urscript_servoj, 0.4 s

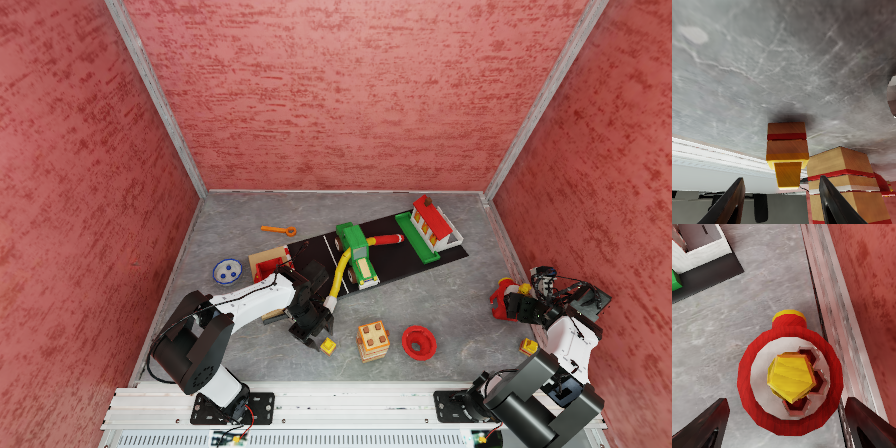R joints -51 65 38 -30 -28 -34, 235 -467 110, 67 -8 -74, -13 -99 -1, 84. L joints -37 91 53 -53 30 -89, 149 83 55, -31 -39 -87, 78 -63 1, 53. Camera -119 58 886, 63 -1 -78, -1 -100 1
servoj([-0.8858, 1.1382, 0.6702, -0.5317, -0.4867, -0.5988]) # right
rq_move(26) # right
servoj([-0.6520, 1.5798, 0.9288, -0.9185, 0.5160, -1.5464]) # left
rq_move(111) # left

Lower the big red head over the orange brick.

servoj([-0.8389, 1.1809, 0.6199, -0.3595, -0.4678, -0.5286]) # right
rq_move(25) # right
servoj([-0.6869, 1.6305, 0.8875, -0.8049, 0.5162, -1.6048]) # left
rq_move(112) # left
